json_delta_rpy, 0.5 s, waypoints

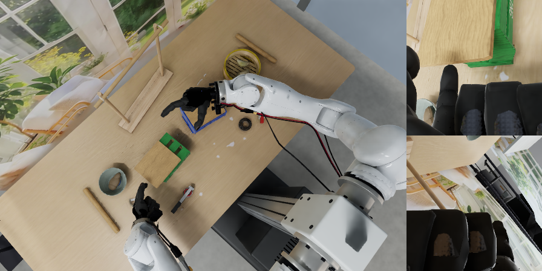R 480 1 257, -33 92 -20, -94 -33 3, 89, tips -46 -103 178, -39 -223 183, 3 -140 115, 13 -136 104, 23 -130 90. L 446 260 147, 72 -70 1, 1 0 -100, 27, tips -28 133 183, -27 182 185, -9 137 114, 2 136 103, 13 133 91. Camera 287 129 1130, 12 -16 -98, -75 -66 1

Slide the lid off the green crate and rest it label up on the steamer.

{"right": {"position": {"x": 0.0, "y": -0.1, "z": 0.0}, "grip": 0.95, "thumb": {"thumb_x": 0.3, "thumb_y": -0.1, "thumb_z": 0.1}, "index": {"index_x": 0.8, "index_y": 0.6, "index_z": 0.3}}, "left": {"position": {"x": -0.4, "y": 3.3, "z": -3.9}, "rotation": {"roll": 0.2, "pitch": 0.5, "yaw": 0.3}, "grip": 0.28}}
